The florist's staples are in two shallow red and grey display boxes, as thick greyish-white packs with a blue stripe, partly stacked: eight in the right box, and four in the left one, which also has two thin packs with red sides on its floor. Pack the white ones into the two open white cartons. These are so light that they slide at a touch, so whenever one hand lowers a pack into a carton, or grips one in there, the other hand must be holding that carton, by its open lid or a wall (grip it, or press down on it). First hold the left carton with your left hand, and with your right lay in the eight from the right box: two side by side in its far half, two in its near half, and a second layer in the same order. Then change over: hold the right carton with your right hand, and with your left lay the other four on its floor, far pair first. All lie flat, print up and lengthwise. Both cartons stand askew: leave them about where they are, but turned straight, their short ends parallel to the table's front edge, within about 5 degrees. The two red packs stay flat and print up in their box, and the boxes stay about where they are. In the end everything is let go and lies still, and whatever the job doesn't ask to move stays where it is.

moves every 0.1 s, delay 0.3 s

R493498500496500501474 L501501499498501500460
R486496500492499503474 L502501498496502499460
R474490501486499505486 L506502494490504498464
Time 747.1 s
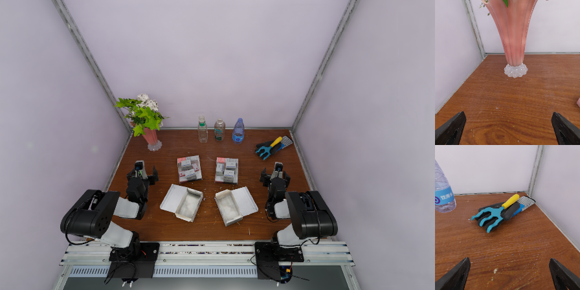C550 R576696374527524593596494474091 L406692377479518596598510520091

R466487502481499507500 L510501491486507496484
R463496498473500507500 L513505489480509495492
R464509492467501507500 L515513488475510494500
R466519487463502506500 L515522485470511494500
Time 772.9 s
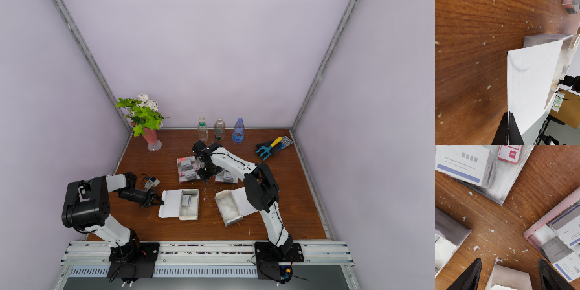C550 R492702368493599509580501560065 L433712336577564498564423501001

R531479529503521501500
R525481524503518501500
R530485527501520500500
R531490525500520499500
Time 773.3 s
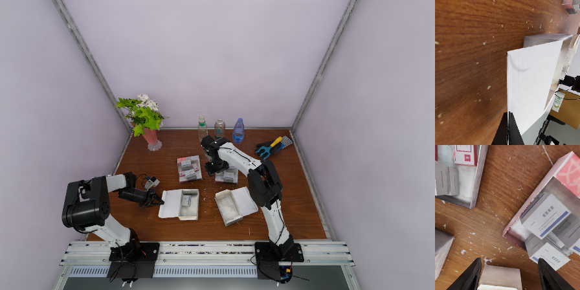C550 R500701373494599509589501546065 L433712336577564498564423501001

R527492523500518499500
R528494520499518499500
R524493518499518499500
R521492517500517499500
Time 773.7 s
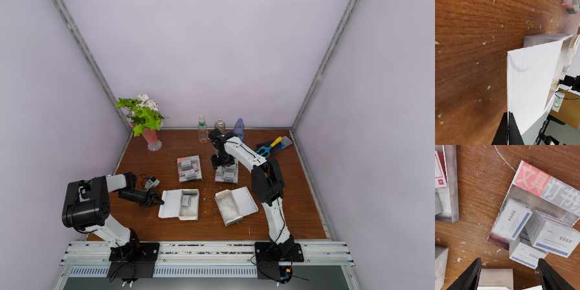C550 R507699381495599510596502529065 L433712337577564498564423501001

R516492513501513499500
R515494510501511499500
R513495509501509499500
R513496510501509499500
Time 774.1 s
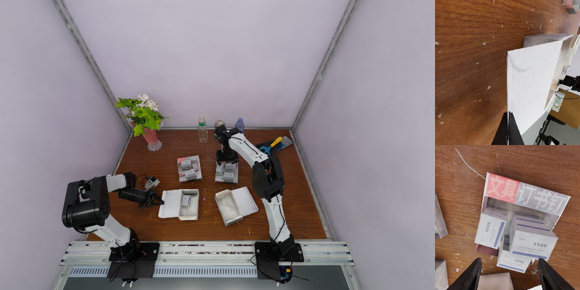C550 R514700386496600508599503512065 L433712337577564498564423501001

R513497511501509499500
R513496512501509499500
R513496512502508499500
R512495511502507499500
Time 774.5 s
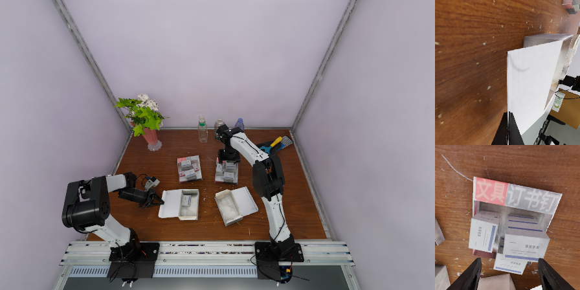C550 R516701387497600507600503505065 L433712337577564498564423501001

R510493509502505499500
R508493508502504499500
R506492507502503499500
R506492506502503499500
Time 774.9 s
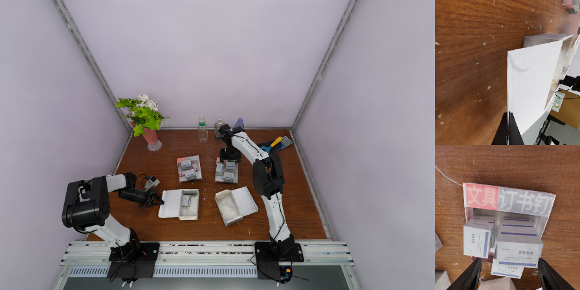C550 R517702388497600506600503500065 L433712337577564498564423501001

R507491506503503498500
R507493505502502498500
R506495504502502498500
R504496502
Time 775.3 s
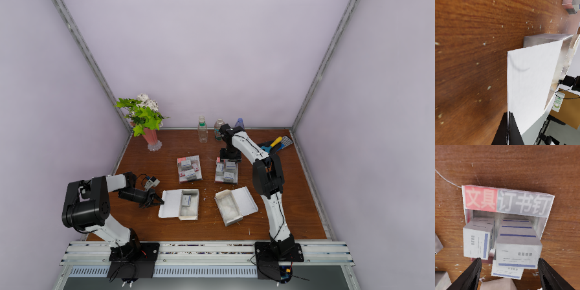C550 R518702389497600506600503499065 L433712337577564498564423500001

R502498501
hold
hold
hold
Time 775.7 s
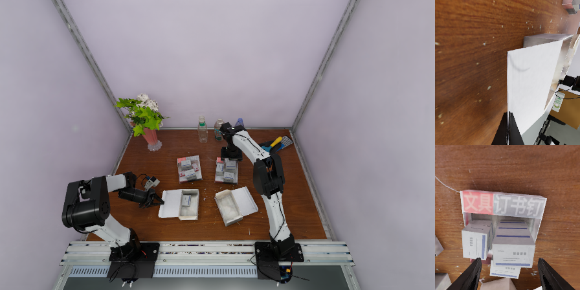C550 R519701390498600508600502497065 L433712337577564498564423500001

hold
hold
R499498500500496501460
R499496500501493501460
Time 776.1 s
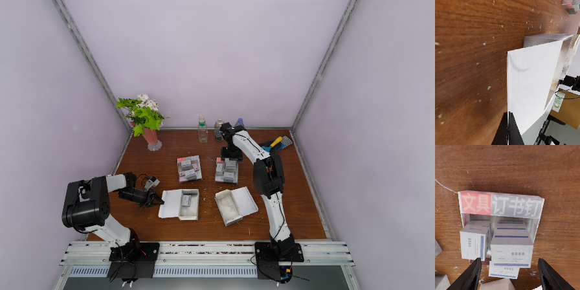C550 R519701390499600508600501496065 L433712337577564498564423500001

R498494499501485502460
R497491498502479502474
R489491489502474503485
R482490481502471504500
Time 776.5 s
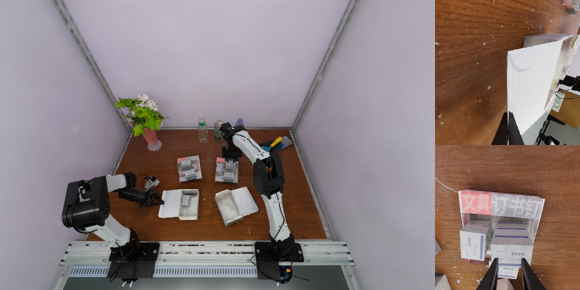C550 R519701390499600508600501501016 L433712337577564498564423500001

R472490472502471505500
R463490469504471506500
R463491472504475506500
R463494472503477506500
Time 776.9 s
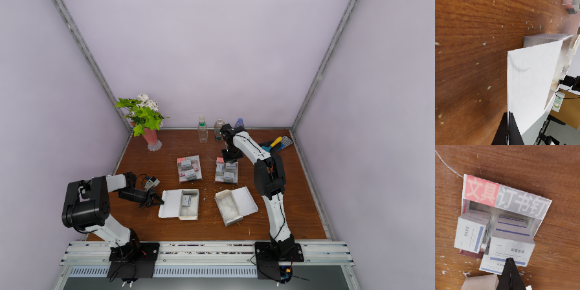C550 R519701386498600506597500523000 L433712337577564498564423500001

R465494473503477506500
R469496475503480505500
R467495472502479506500
R464494470503478506500
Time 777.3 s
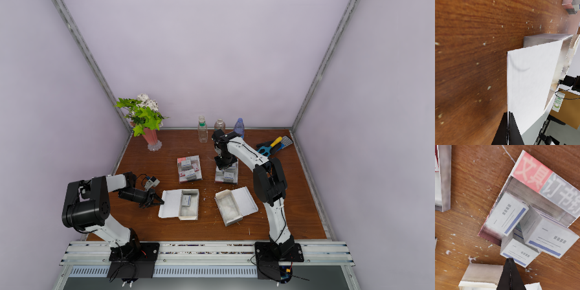C550 R508700377494600507589502545000 L433712337577564498564423500001

R468494473502480506500
R467494470502479506500
R465494469502478506500
R469494471502480506500
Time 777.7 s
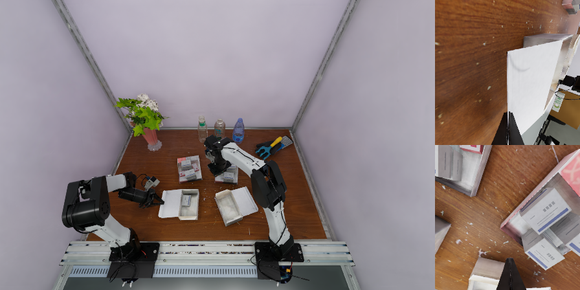C550 R499701368491599506579503562000 L433712337577564498564423500001

R467494469502479506500
R466494468501478506500
R470494471501480506500
R468494469501479506500
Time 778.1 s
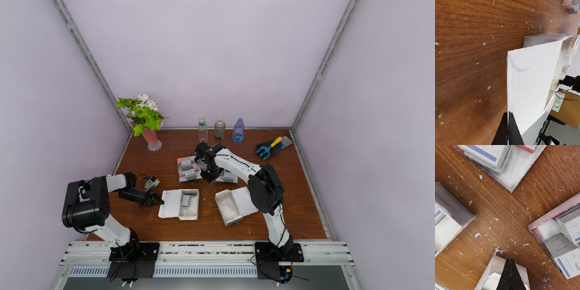C550 R491701361489599506567503574000 L433712337577564498564423500001

R467495468501478506500
R470495470501480506500
R468496468500479506500
R466497467500478506500
